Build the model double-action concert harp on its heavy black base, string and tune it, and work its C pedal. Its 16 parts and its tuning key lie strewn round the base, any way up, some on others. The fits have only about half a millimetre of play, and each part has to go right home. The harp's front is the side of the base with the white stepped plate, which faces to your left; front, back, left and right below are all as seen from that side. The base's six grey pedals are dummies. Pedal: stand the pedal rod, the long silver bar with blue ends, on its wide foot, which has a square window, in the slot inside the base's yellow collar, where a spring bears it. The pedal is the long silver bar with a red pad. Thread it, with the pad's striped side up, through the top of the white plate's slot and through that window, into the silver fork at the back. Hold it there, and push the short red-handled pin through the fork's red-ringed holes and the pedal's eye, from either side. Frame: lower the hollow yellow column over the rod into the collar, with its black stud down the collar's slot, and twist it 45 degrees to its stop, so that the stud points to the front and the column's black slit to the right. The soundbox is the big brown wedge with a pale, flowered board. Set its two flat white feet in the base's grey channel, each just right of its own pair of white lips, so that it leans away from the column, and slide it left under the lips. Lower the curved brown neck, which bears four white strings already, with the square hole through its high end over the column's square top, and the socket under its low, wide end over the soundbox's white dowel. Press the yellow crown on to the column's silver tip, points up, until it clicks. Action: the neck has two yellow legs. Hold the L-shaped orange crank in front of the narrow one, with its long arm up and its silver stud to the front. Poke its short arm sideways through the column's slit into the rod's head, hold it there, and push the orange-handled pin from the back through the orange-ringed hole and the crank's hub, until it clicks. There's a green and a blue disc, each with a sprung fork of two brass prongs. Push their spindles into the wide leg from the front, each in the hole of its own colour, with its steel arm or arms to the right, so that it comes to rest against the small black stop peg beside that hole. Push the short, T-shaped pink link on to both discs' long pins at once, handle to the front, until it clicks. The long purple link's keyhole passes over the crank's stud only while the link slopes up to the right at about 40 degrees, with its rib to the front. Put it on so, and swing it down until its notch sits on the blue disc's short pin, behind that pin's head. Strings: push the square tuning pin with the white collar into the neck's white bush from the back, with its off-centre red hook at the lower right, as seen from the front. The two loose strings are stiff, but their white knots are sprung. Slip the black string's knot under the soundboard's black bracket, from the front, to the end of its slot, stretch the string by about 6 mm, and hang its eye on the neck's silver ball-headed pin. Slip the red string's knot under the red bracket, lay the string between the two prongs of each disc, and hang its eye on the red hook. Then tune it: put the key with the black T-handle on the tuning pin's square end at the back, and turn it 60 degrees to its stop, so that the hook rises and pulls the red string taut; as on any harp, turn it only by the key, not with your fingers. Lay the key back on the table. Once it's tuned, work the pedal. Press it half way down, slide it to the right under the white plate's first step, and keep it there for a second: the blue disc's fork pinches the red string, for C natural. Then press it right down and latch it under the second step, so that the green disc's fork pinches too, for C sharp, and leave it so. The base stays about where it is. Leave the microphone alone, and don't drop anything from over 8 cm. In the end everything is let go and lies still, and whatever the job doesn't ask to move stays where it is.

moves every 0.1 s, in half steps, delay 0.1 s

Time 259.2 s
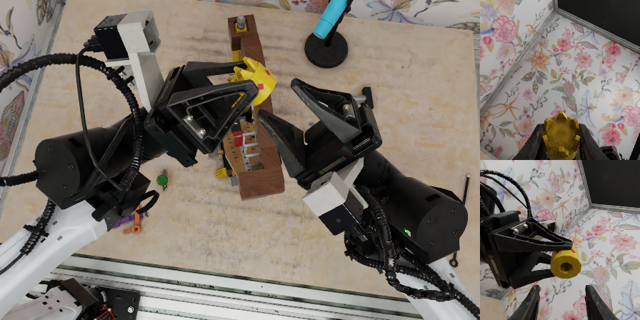C576 R512576285425449542565433535045 L506568285583448521490449414034

R506484483506498501500
R504482485506498501500
R504484487506498501500
R505486489504498501500
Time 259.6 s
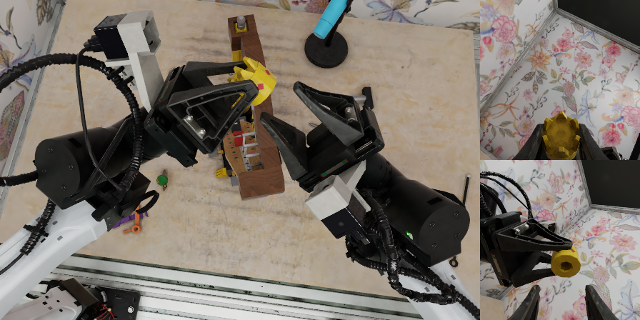C576 R512575284425449541565432535045 L506568285583448521490449414034

R505488489
R503488492
R501492494
hold
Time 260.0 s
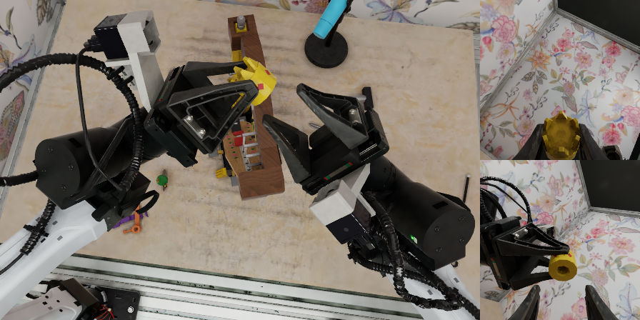C576 R513574282425448540565432534045 L506568285583448521490449414034

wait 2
R501506524499504494500 L498496516505492505490
R504512548496506488500 L500492534508486513490
R506520574492508483500 L507494552511482523490
R504536594487510478500 L513506569510480533490
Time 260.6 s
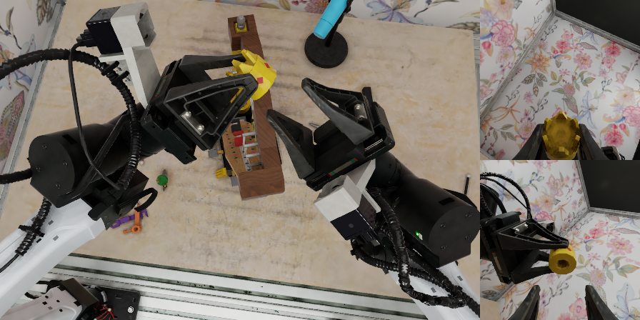C576 R514573285424449540565431533045 L505564287582447521492453412034

R500548591483508478500 L519526570507484537490
R500554591481506476500 L528540571504486542490
R500554593481504476500 L529548569504490546490
R502552591481504476500 L529546565504492546490
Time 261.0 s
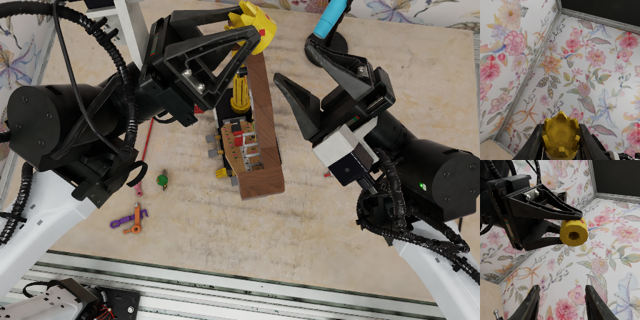C576 R516576298422458547560428535045 L505560296586455526507460409034

R504560590478502475500 L525548563506492546490
R506568588476500473500 L524552559508492545490
R505570584478498475500 L522554558508494543490
R505576584476496473500 L520560560506498548490
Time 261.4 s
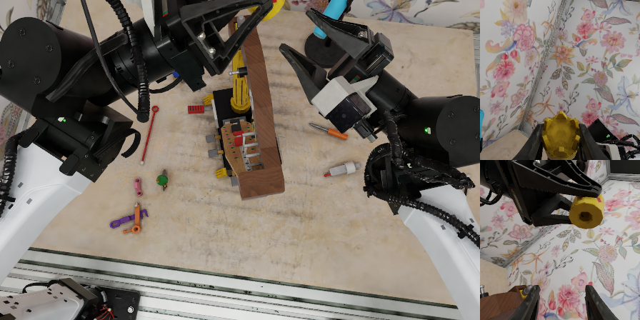C576 R519581310419470551553425539045 L508561304590469529519468407034

R501584581476492473500 L516562560505500550490
R499578571478490475500 L513562555502502546490
R489582566477486477500 L511574551503506550490
R478588561477480477500 L507584550501510556490
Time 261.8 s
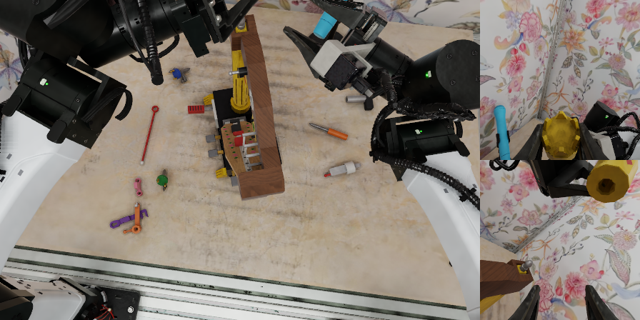C576 R520589322416483551544424548045 L509562313594484530526478406034

R468582551479480481500 L498594549504516560490
R467580537480480483500 L490606544504518562490
R474562520484486488500 L480620531506522558490
R485540510491490491500 L476624519503524552490
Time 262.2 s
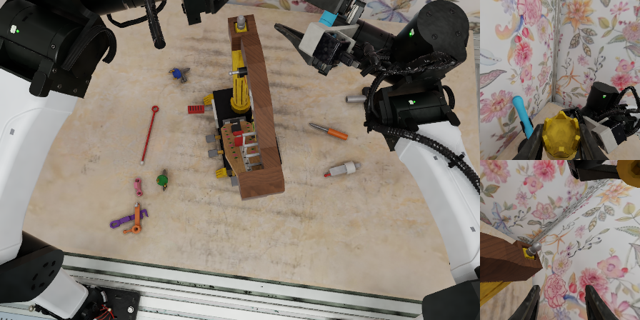C576 R517597330411494546534425557045 L508566322596504528528494404034

R491528505495494495500 L480610505497522541490
R493522505497496496500 L486596498494518529490
R493522507 L491584491490516519490
R493522507 L491572493490512513490
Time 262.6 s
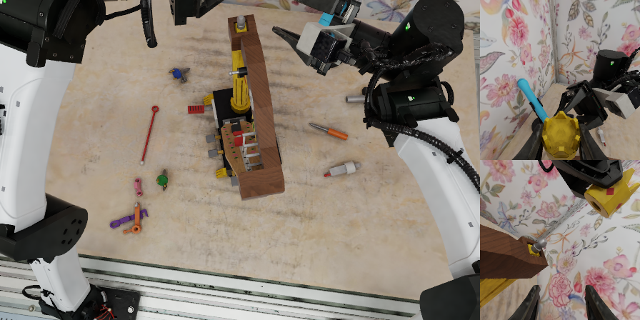C576 R517599330410497544532426560045 L505577326595520523523503403034

R493520507 L489554495493510509490
R495514505 L489526489497508504490
R496506503 L492510483500508500490
R496498499 L493510481500508498490
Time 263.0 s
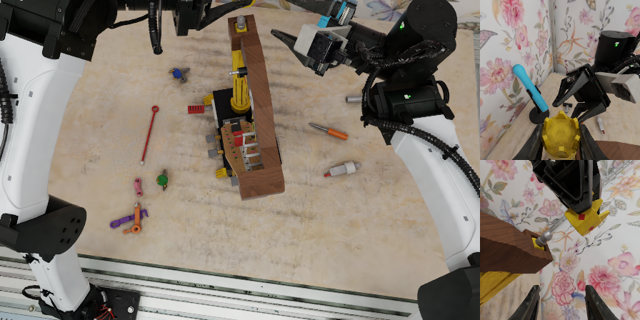C576 R516602331410499543530427561045 L504587328594527521521500402034

R498496498 L495510480500508498490
L496496482503508496490
L496490482505508495490
L496492482505508495490
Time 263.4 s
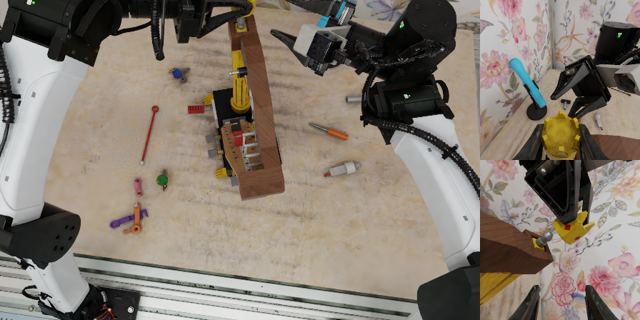C576 R516602331410499543530427561045 L504591327594528520521498402034

L496490482505508495490
L496490482505508495490
L496486482503508496490
L496486482503508496490
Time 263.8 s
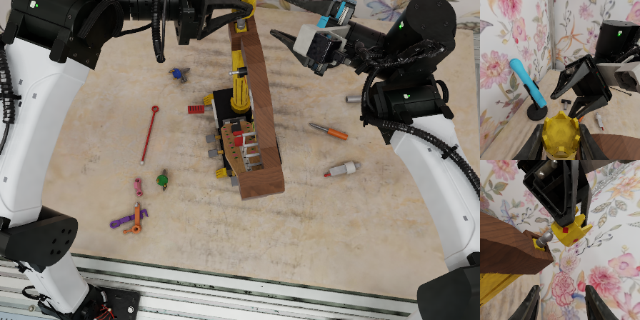C576 R516602331410499543530427561045 L504591327594528520521499402034

L496484482503508496490
L496484482503508496490
L496488484502506498490
L496492488
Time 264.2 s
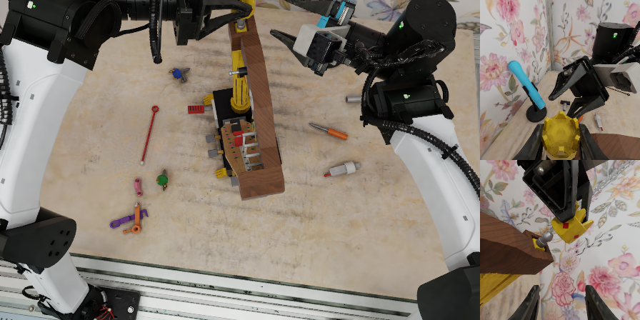C576 R516602331410499543530426561045 L504590326595526518519500402034

L499500494
L500504498
L500506500
L500506502
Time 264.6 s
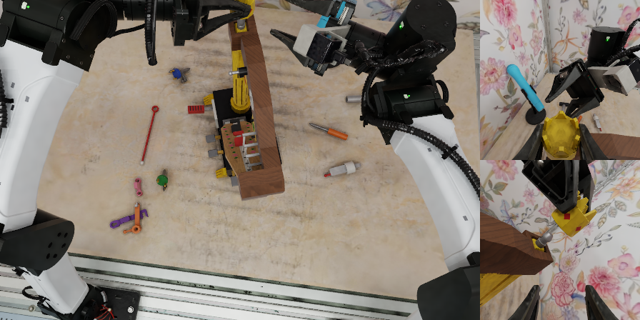C576 R516602331410498543530426560045 L503589325595525517517501401034

L500506502
L500506502
L500504502
L500504502
hold
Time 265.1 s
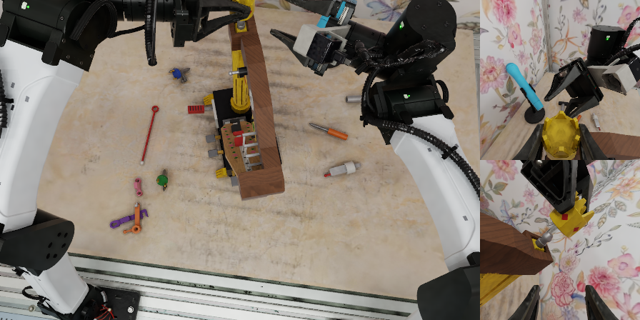C576 R516602331410498543530426560045 L503589325595526517517500401034

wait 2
L500504502
L500508502
L500510502
L498508502
L498498500
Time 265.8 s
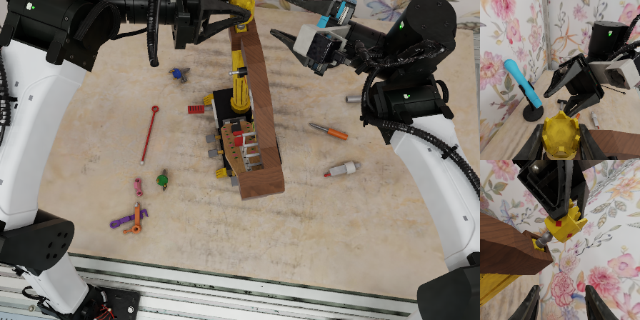C576 R516602331410498543530426560045 L503592325595527516517498402034

L498492498508500497490
L498492498508500497490
L498490498508500497490
L498488498508500497490
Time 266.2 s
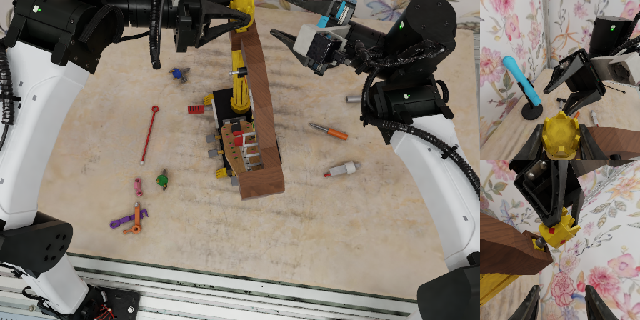C576 R516602331410498543530426560045 L504594325595528516517497402034

L498490498508500497490
L497488496508500497490
L497486496508500497490
L498484498508500497490
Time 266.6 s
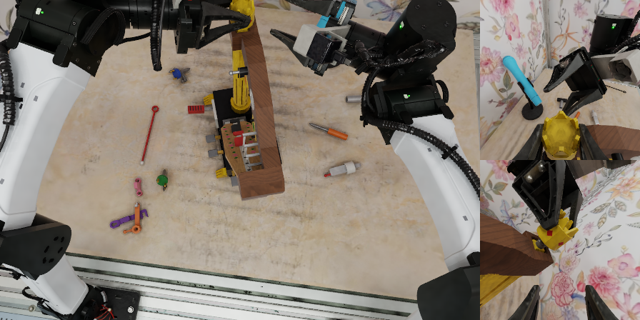C576 R516602331410498543530426560045 L504594325595527516517497402034

L498484498506500497490
L497484496
L497486496
L497488496
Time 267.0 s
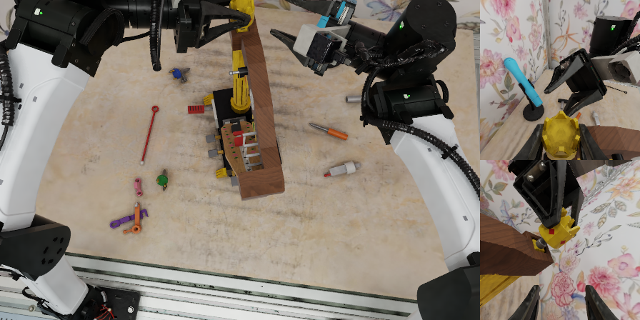C576 R516602331410498543530426561045 L503593325595526516517499402034

L500494498
hold
L502506502
L502506502
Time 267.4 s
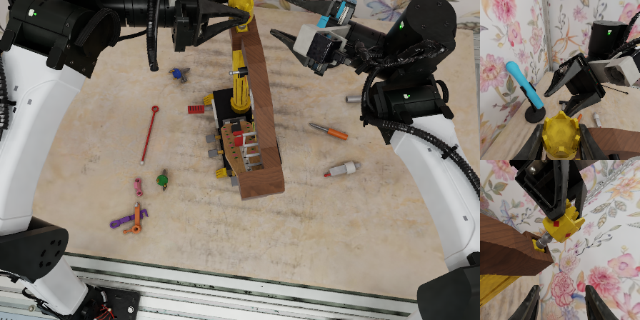C576 R516602331410498543530426561045 L503592325595525517517501402034

L500506502
L502506502
L502506502
L500506502
L500506502
L500506502
L504506499
L508508499
L508506499
L508502499
L506498499
L504500499
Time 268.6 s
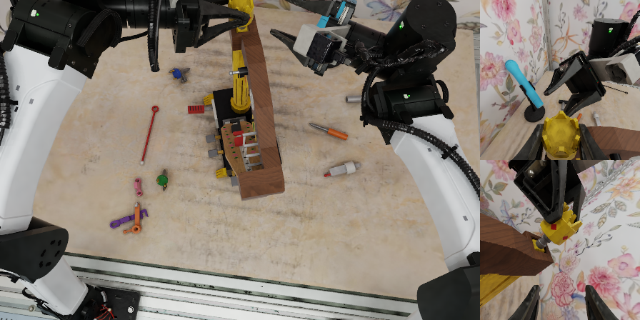C576 R516602331410498543530426561045 L503593325595526517517500402034

L504500499
hold
hold
hold
L502502500
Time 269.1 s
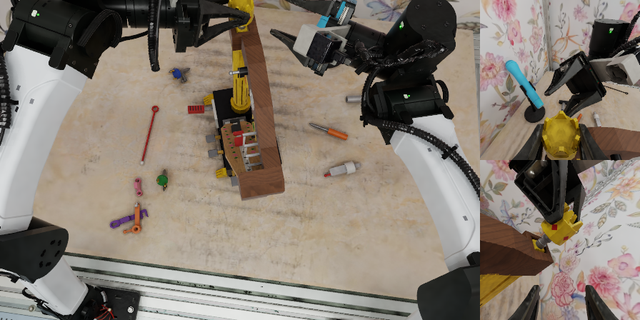C576 R516602331410498543530426561045 L503592325595525517518500402034

L504506499
L500506502
L496504503
L498498500
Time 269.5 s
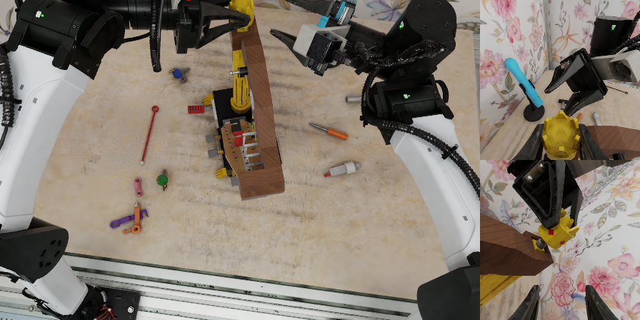C576 R516602331410498543530426561045 L503594326595526517518499402034

L500500498502496500490
L498502498
L494500501502500500490
L496492501504504499490
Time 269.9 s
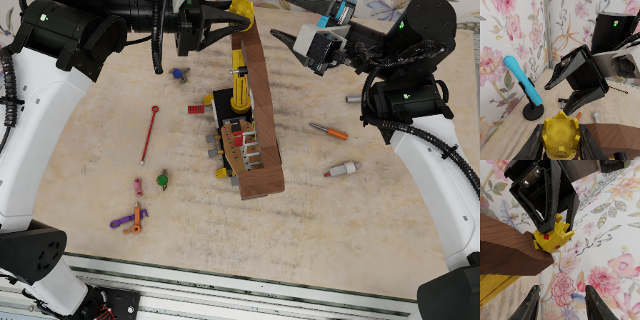C576 R516602331410498543530426561045 L503596326595526517518498402034

L498494500504508499490
L503496496504506499490
L507506495502502502490
L506514497
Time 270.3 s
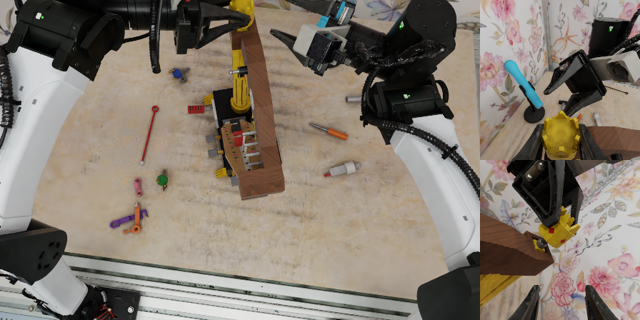C576 R516602331410498543530426561045 L503594325595525516517500401034

L502512500
hold
hold
hold
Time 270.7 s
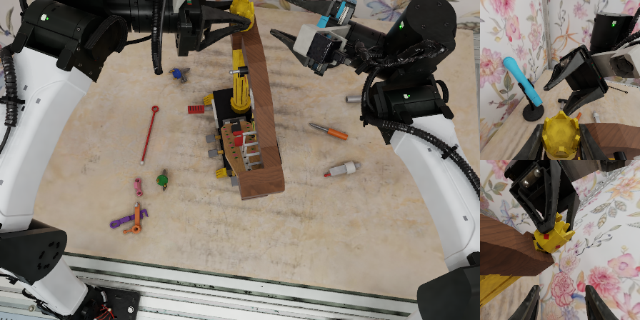C576 R516602331410498543530426561045 L504596325595526516517499401034

hold
L500506498
L500512500
L500518502
L500522502496500503490
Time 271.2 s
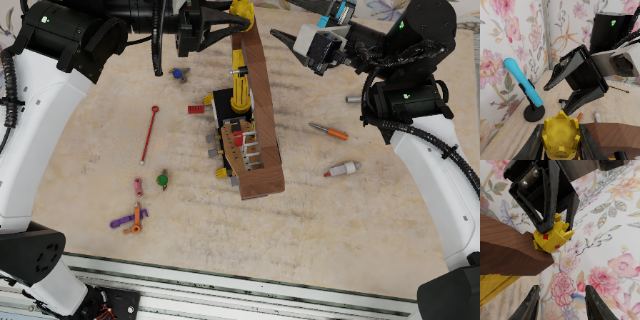C576 R516602331410498543530426561045 L503596325595525517517501401034

L500524502492498503490
L498524502493498505490
L498522502493498505490
L498526502491498505490
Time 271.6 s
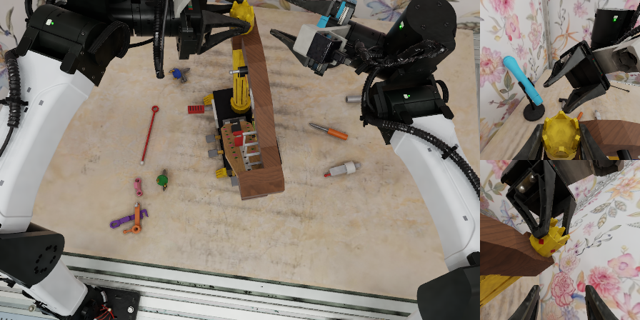C576 R516602331410498543530426561045 L504598326595525516517500401034

L498530502489496506490
L497534504487496508490
L497534504487496508490
L499534504487496508490
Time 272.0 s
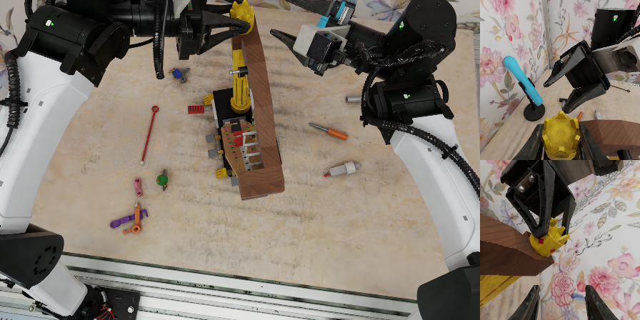C576 R516602331410498543530426561045 L503598325595525517517500401034

L498534502487498508490
L498532502487498508490
L498534502487498508490
L498534502487498506490
L498532502487498506490
L498532502487498506490
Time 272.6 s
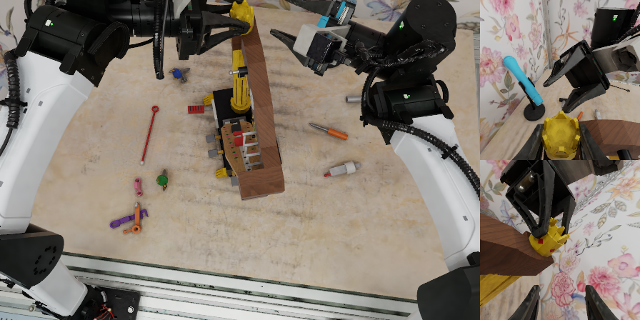C576 R516602331410498543530426561045 L503598325595526517517500401034

L498532502487498506490
L499530504489498506490
L499530504489498506490
L499528504489498506490
L501528504489498506490
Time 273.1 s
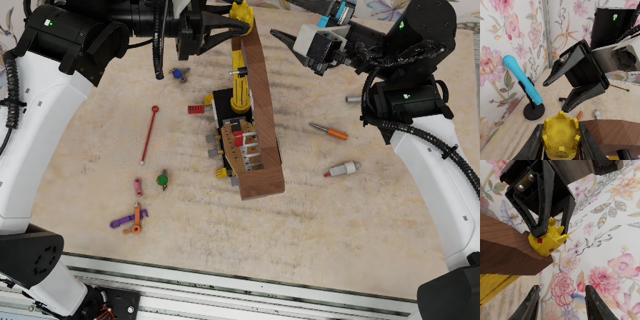C576 R516602331410498543530426561045 L503598325595526517517500401034

L501528504490498503490
L501528504490498503490
L501528504490498503490
L501528506490498503490
L501528504490498503490
L501528504490498503490
L500514502496500503490
L500500500500500500490
L500500500500500500514
L500502500500500500514
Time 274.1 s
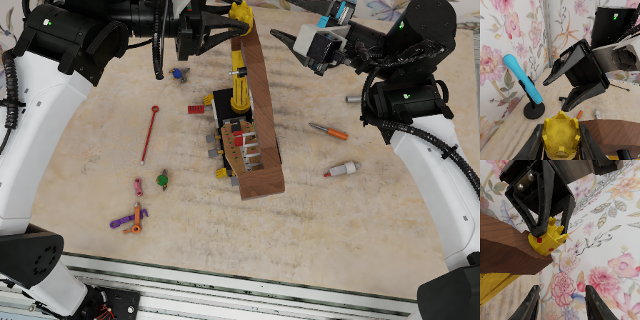C576 R516602331410498543530426561045 L503598325595527517518500402034

L500500500500500500513
L502488500506502497500
L504488499506502497500
L504488499506502497500
L494486499506502497500
L482484498506502497500
L469482498
L465480493506502497500
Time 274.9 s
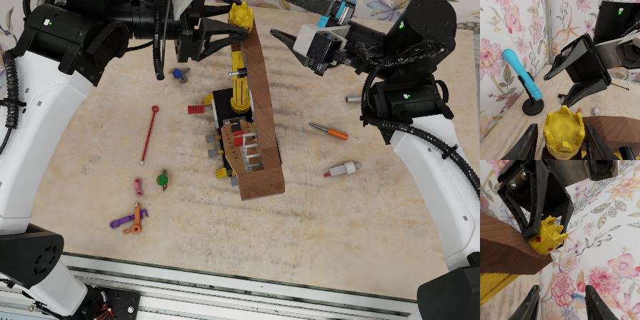C576 R516602331410498543530426561045 L502599325594529517519497402046

L462478491506502497500
L466476488506500497500
L470474488508502499500
L472472486508502497500
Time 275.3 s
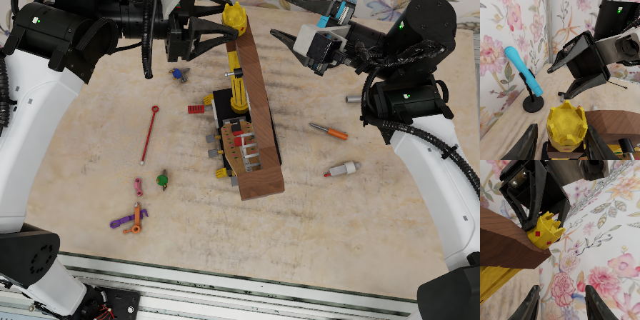C576 R516602331410498543530426561045 L498602325594531516519493402046

L474452487515502494500
L474442489521502491500
L476434489523504491500
L482428488525504489500
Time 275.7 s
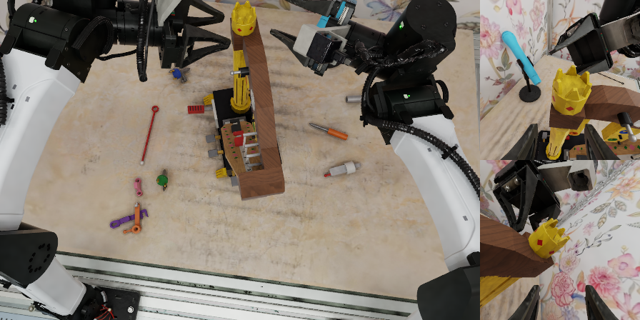C576 R516602331410498543530426561045 L496605325593534516520489403046

L488424485527506488500
L492420487526506486500
L494420487526506486500
L494418487526506486500
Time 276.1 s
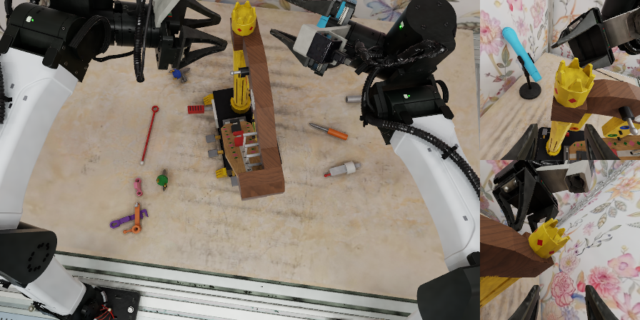C576 R516602331410498543530426561045 L495606325592535516521489403046

L494418487528506486500
L494420489526504486500
L497428490525504489500
L499450494519504491500
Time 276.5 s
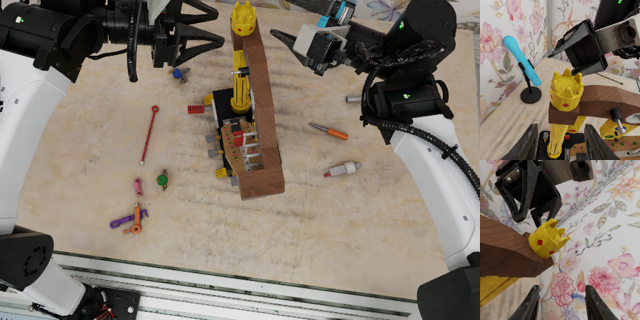C576 R516602331410498543530426561045 L494600324594531516519493402046

L500480502510502497500
L501508508
L501516510
L501516510
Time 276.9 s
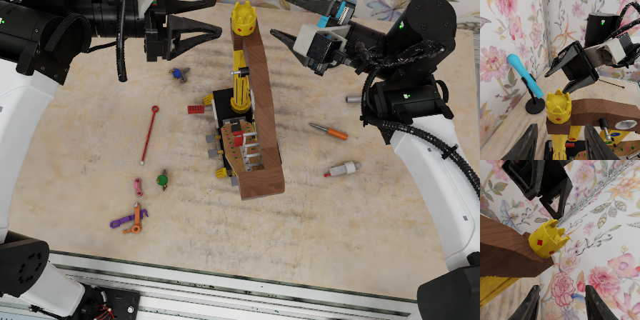C576 R516602331410498543530426561045 L494594322595526517517500401046

L501516508
L501516508
L501516508
L501516508
L501514508
L501510504
L498504502
hold
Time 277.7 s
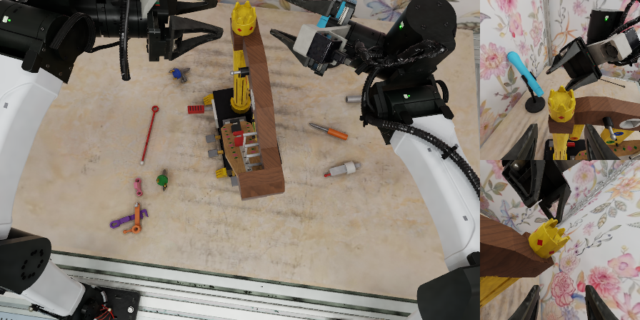C576 R516602331410498543530426561045 L494596323595527516517499402046

hold
R514522500493500495500
R529546502487500492500
R542570500480502488500
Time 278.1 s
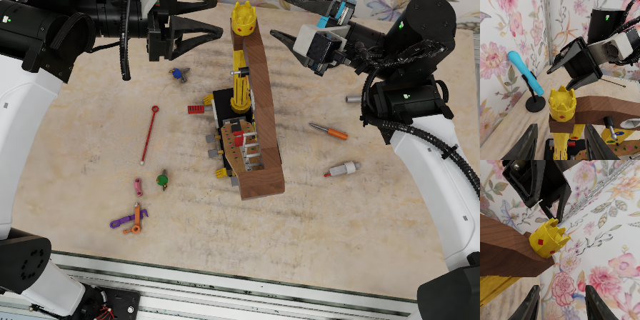C576 R516603331410499543530427562045 L494596324595528517518499402046

R553584501476502487500
R558586498476502485500
R556580493476500487500
R553582487476500487500
